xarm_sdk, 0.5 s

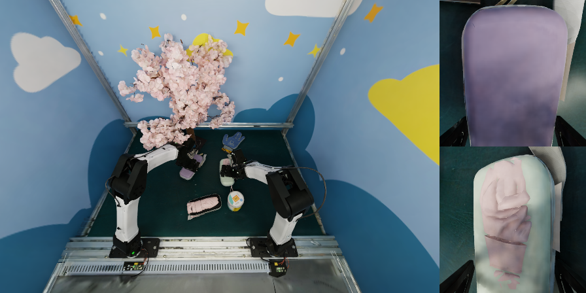R 365 -122 29, 34 33 -88, 5 -94 -34, 90. L 408 113 33, 19 -9 -98, -41 -91 1, 89. Camera -52 -54 803, 63 -2 -78, -1 -100 2
right.set_servo_cartesian([364.8, -121.6, 29.5, -159.1, -19.8, -4.3])
right.set_gripper_position(843)
left.set_servo_cartesian([407.6, 113.0, 32.6, 179.5, -12.1, -24.4])
left.set_gripper_position(836)

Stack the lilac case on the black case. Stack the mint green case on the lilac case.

right.set_servo_cartesian([372.1, -116.5, 26.5, -159.2, -20.1, -3.4])
right.set_gripper_position(850)
left.set_servo_cartesian([410.9, 111.4, 24.8, 179.5, -11.5, -24.4])
left.set_gripper_position(850)
